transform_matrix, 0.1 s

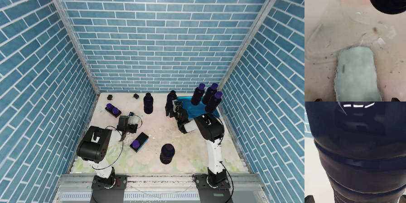R 521 -105 71, 93 32 -17, 33 -94 0, 93. L 381 204 21, 69 -27 -67, -34 -94 2, 72. Camera -115 70 882, 65 -2 -76, -1 -100 2
right matrix: 0.161 0.330 0.930 0.521 0.059 -0.944 0.324 -0.105 0.985 0.002 -0.172 0.071; gripper: 0.093
left matrix: 0.637 -0.342 0.691 0.381 -0.214 -0.939 -0.267 0.204 0.741 0.022 -0.672 0.021; gripper: 0.072

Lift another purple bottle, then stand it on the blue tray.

right matrix: 0.137 0.328 0.934 0.536 0.048 -0.945 0.325 -0.106 0.989 0.000 -0.146 0.078; gripper: 0.094
left matrix: 0.595 -0.334 0.731 0.399 -0.207 -0.942 -0.263 0.199 0.777 0.005 -0.630 0.028
